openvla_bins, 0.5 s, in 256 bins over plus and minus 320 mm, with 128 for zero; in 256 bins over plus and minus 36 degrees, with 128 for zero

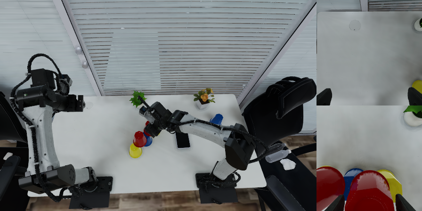R -41 108 884, -47 20 86, 57 -67 47, 65. L -374 -2 735, -2 9 100, 100 -2 2, 94. Camera 926, 2 -56 -83

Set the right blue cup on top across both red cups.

146 114 112 124 150 152 205 128 128 128 128 128 128 255
